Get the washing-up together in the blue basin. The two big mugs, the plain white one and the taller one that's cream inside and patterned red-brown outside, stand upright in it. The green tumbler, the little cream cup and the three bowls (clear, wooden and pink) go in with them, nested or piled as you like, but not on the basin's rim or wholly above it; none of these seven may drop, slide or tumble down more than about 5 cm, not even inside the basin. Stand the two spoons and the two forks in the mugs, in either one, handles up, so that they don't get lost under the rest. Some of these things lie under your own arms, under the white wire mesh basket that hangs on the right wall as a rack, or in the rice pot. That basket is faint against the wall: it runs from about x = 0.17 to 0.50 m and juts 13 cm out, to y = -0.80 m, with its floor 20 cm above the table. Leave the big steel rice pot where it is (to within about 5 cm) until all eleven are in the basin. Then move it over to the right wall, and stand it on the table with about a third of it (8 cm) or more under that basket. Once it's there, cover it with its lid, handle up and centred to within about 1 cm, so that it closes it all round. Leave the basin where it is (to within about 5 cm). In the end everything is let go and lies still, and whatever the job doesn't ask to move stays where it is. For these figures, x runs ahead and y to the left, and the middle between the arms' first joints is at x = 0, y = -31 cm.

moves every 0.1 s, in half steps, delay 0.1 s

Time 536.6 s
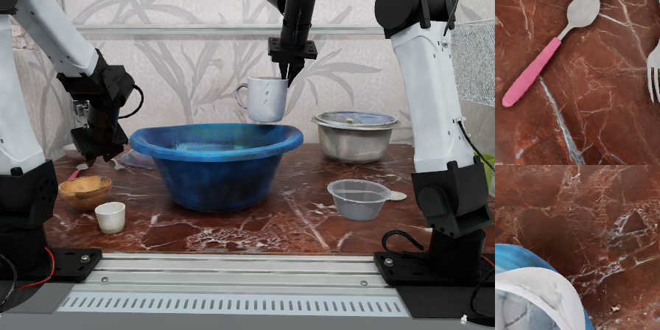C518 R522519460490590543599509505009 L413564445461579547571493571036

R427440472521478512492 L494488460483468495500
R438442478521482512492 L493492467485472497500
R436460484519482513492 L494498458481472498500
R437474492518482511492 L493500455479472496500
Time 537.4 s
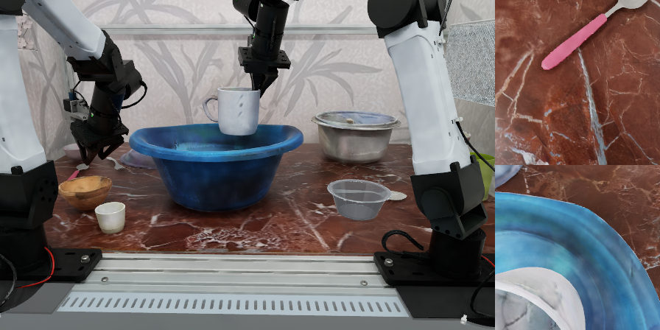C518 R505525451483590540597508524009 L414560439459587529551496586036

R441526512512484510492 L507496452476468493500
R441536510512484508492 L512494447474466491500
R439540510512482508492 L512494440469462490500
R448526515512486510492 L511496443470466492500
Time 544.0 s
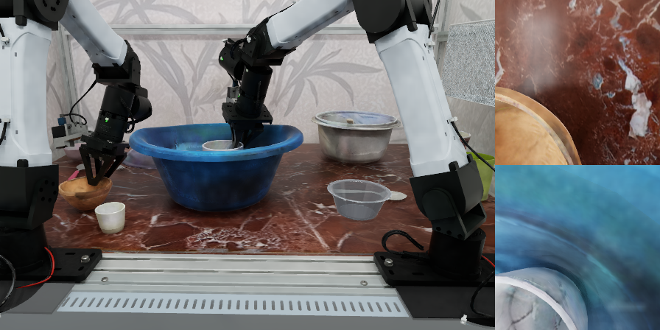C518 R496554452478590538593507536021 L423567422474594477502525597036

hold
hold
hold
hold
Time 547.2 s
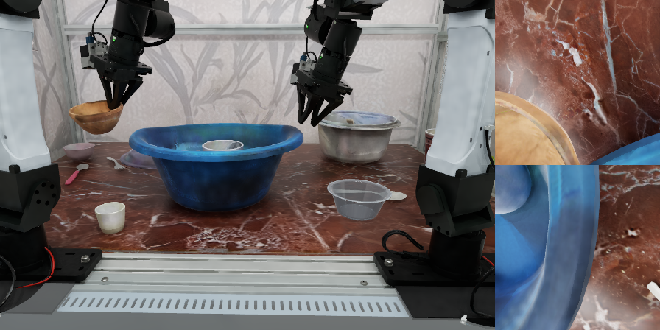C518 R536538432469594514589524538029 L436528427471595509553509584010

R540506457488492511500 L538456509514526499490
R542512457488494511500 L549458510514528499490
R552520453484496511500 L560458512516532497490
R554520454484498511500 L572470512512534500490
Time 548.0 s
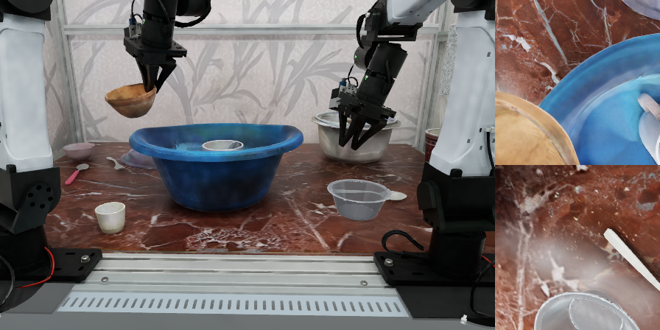C518 R555548425466594503590531532029 L456521429477595523576503565010

R527508460490498512500 L585510487501532504490
R515502464490498512500 L564506493502524502490
R511502463490498512500 L557514490501522504490
R511504463490498512500 L563520487501524504490
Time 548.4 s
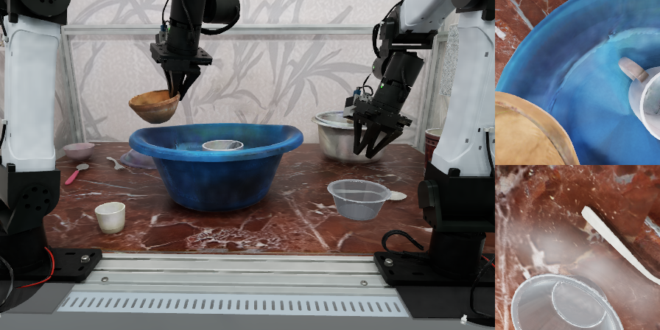C518 R561551423465594501589533530029 L466525426477594523585508553010

R516508460488500513500 L572528483499528506490
R516510460486500511500 L578540484497534507490
R515510462486500513500 L576548491497536505490
R509510464486500513500 L565546497499532504490
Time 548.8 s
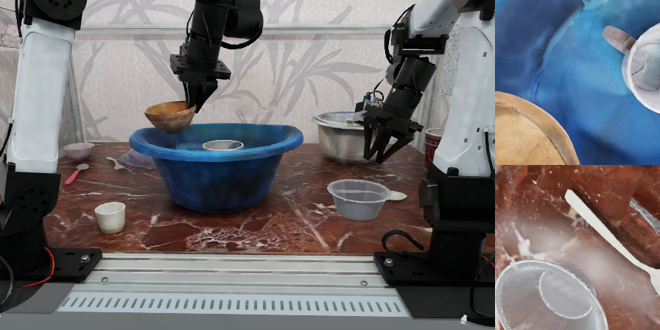C518 R566553421464593499590535528029 L476531422475594523591515539010

R507510462486500513500 L558558505497532505490
R505508462486500513500 L553570510497530507490
R503506465486500513500 L548572515497530505490
R501506467486500513500 L537578519498524502490
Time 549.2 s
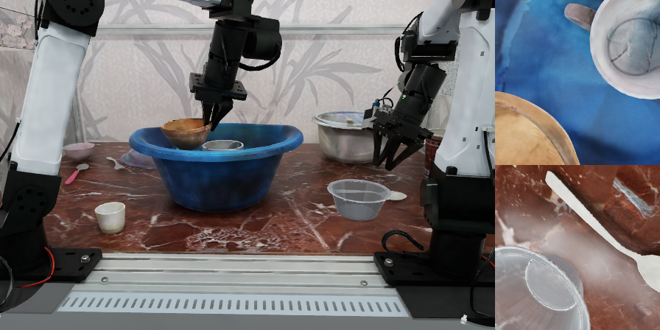C518 R570556419463593496590537525029 L482542422473594522594522526010

R500504467486500513500 L527578523500518502490
R499504465486500513500 L521576522502514500490
R494500469488500513500 L522554518504510497490
R492498469488500513500 L513544516504506497490
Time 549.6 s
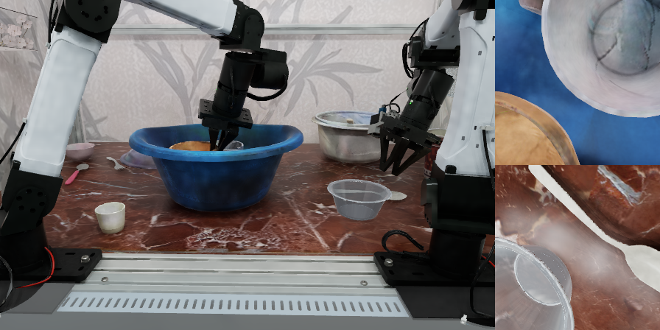C518 R573558417462592494589538524029 L484554423471593520595526518010

R488496472490500512500 L507536515505504495490
R488496472488502511500 L498538513
R488496472488502511500 L498538511
R489494474488502511500 L502528512505502497490
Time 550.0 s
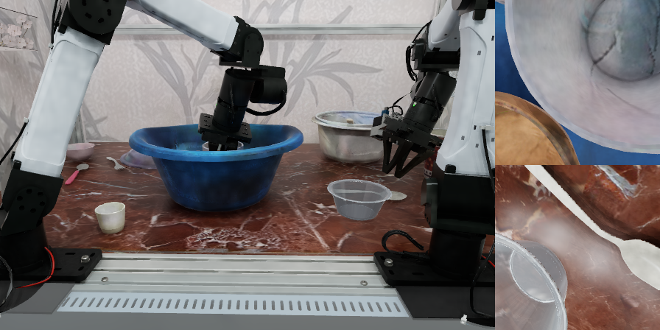C518 R574559417462592494589539524029 L482560424470593520595527517010

R488494472490502510500 L506520511505502495490
R486494472490502510500 L506518511505502497490
R486494472490500510500 L502520510
R487492474490500510500 L500520508
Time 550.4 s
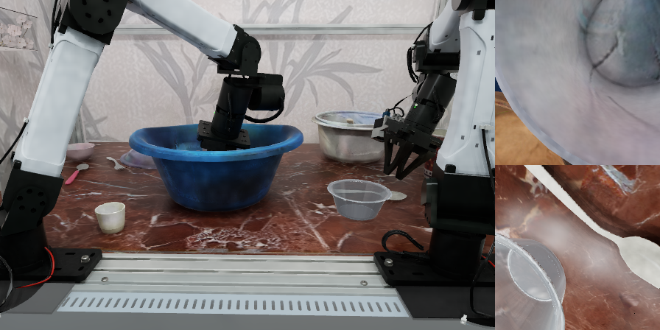C518 R574560416461592493589539523029 L482563424471594521595525517010

R489492476490502510500 L500522508
R487492476490502510500 L502516508
R487492476490502510500 L504508509
R485492477490502510500 L506504507
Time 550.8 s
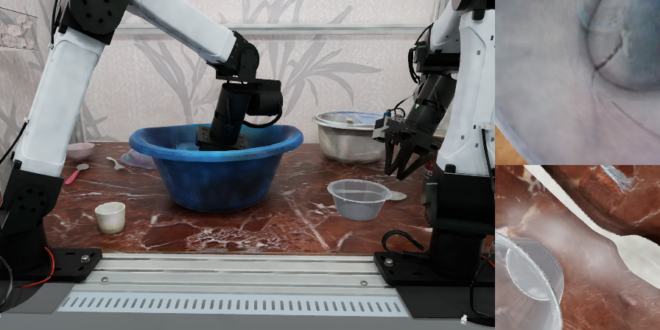C518 R574560416461592493589539523029 L482565424471594521595525517010

R485492477490502510500 L504504507
R485492478492502510500 L503504505
R489494484493500507500 L503504505
R492494489497500505500 L503502505
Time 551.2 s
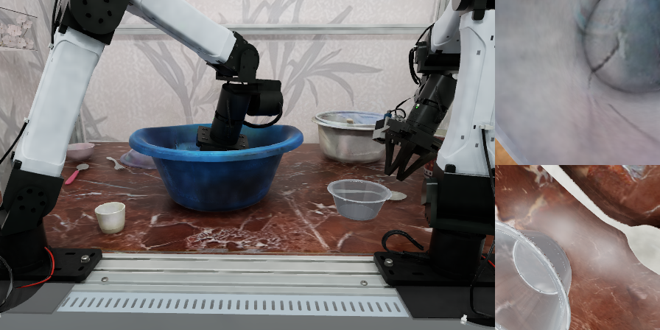C518 R573559414458590490588543521029 L482565425472593521595525517010

R495496497 L503500504
hold
hold
hold
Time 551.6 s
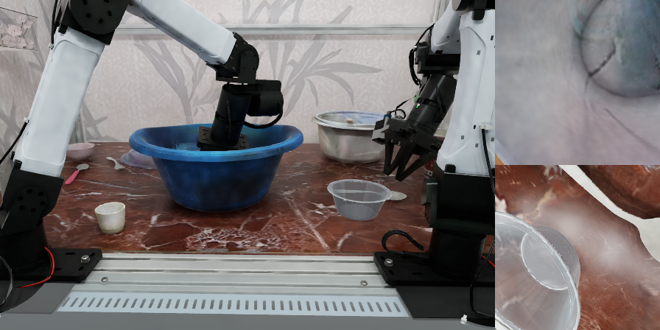C518 R572559413457589489587545521029 L482565425472593523595524517010

hold
R492514502 L500500498498500500514
R486526503502502500500 L500500498498500500513
R485534505 L500500498498500500511
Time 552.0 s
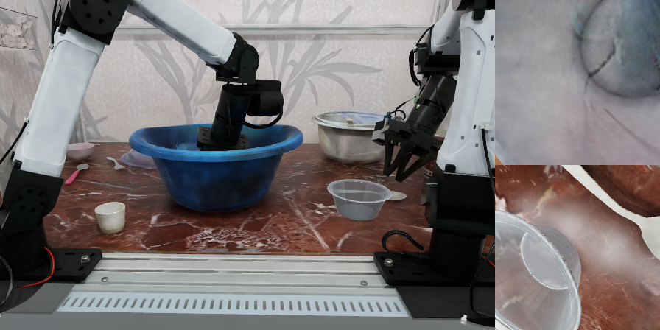C518 R572560411456589487587545520029 L482565425472593523595524517022

R489528515506504499500
R491522516507504496500
R493520516507504496500
R492520512505502497500
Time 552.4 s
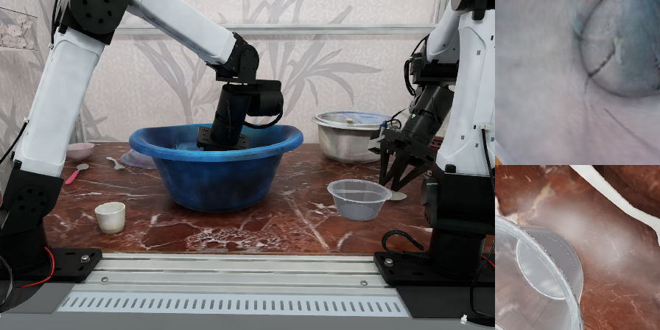C518 R570564411456589487587545520029 L482565425472593523595525517022

R492518512
R493518514
R492518512
R495514513
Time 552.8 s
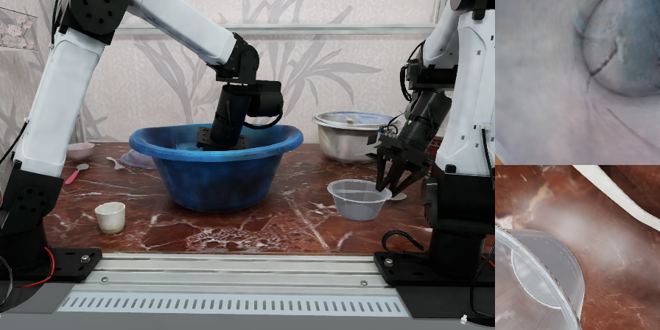C518 R568567410457589488587545521029 L482565425471593522595525517022

R497508513
R499504515
R501504514
R500504512
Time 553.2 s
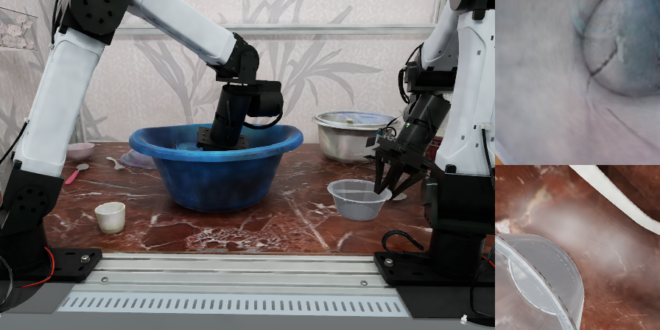C518 R568567410457589488587545521029 L482565425471593522595525517022

R500502512
R500502508
R499502506
R499502504
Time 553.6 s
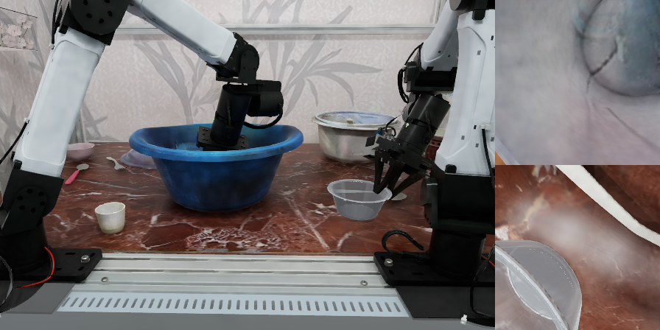C518 R568568412457590490587544521029 L482565425471593522595525517022

hold
hold
hold
hold
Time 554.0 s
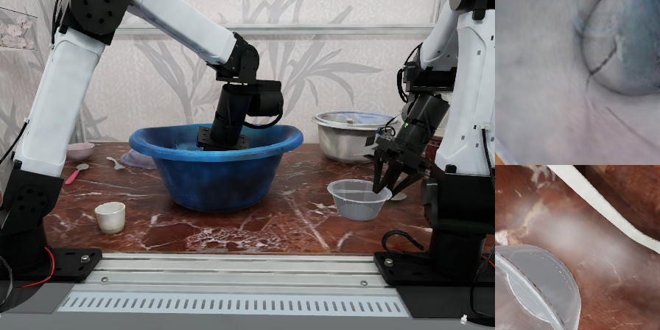C518 R568568412457590491588544520029 L482565425472593522595525517022

R500500498498500500470
R500500498498500500470
R500500498498500500489
R502500498498500500493
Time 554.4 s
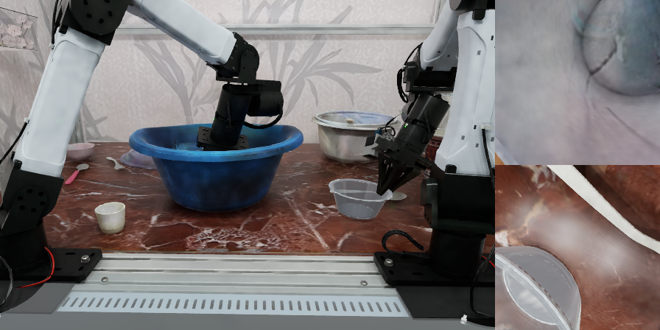C518 R568568412457590491588544520007 L482565425472593522595525517022

R500500498498500500493
R500500498498500500493
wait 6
L500474488498498502500
L499448476495496507500
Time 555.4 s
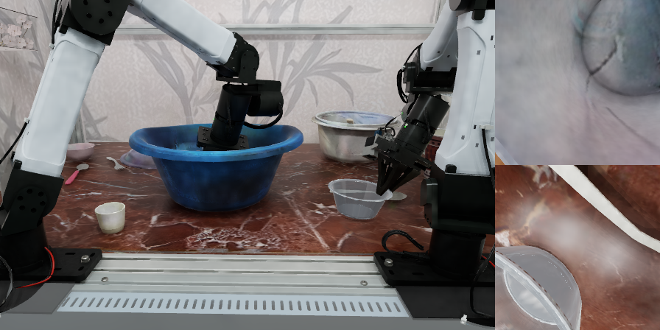C518 R568568412457590490587544520007 L482565425472593522595525517022

R499466486490502502493 L502422471493502507500
R494432473482506504493 L500410469494508509500
R483392479484516503493 L475406489490514510500
R473366489490522500493 L451400510490516510500
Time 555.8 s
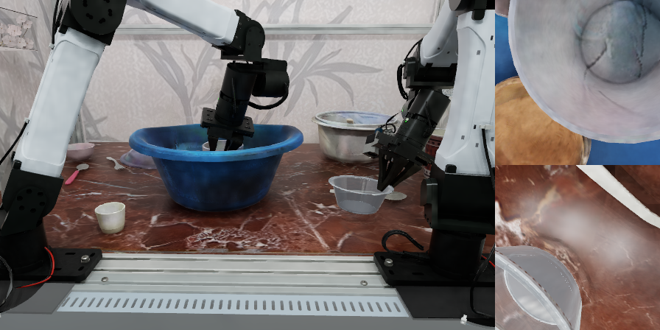C518 R567562410456588485587546515007 L485552425472593522596526514022

R463366489496524499493 L432412528489514508500
R456380486496526501493 L420424539493510506500
R455398479493528504493 L422434538495510503500
R468430482493522504493 L449450521496512501500
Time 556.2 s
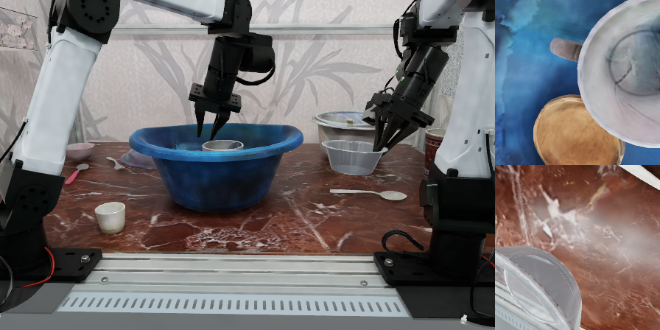C518 R562543410456589488589545506007 L475543433470593518595529511022

R466432493496524503493 L452454524498512498500
R461428500498526502493 L447456529498512498500
R450416506502530502493 L439454539499510496500
R462430506506524501493 L449458533501506496500
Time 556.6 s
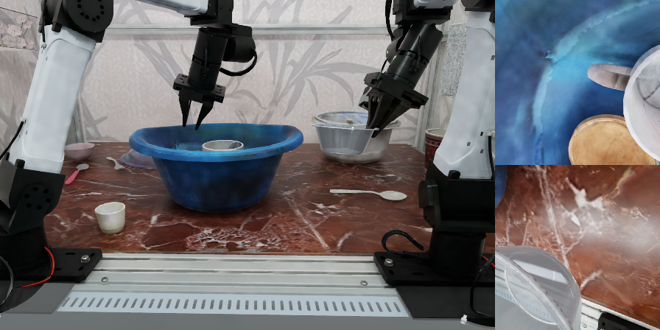C518 R556534410455589489590544496007 L466539439470594517595529507022

R455440511506526501493 L449460531503508495500
R448446517506526501493 L449462531503510495500
R434442528510528500493 L440462539503510493500
R453452528513524502493 L452464534505508493500
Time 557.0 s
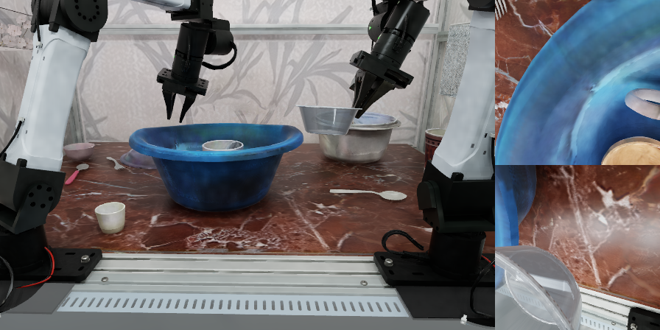C518 R548526410456589492589543488007 L457537445470594515595529506022

R448464535515524501493 L453468540509508492500
R437474541514524499493 L456472544509510492500
R420472547518522498493 L449474551511510492500
R438476547518520500493 L458474543511508492500
